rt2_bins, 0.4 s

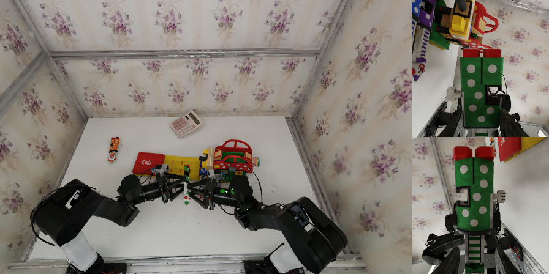R 234 -19 155, 25 96 -11, -21 -5 -98, 42. L 269 10 149, 31 -95 0, 18 6 98, 42. Camera -126 -59 878, 65 -2 -76, -2 -100 1

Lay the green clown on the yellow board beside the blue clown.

0 129 131 128 128 128 128 142 128 128 128 128 128 128 255
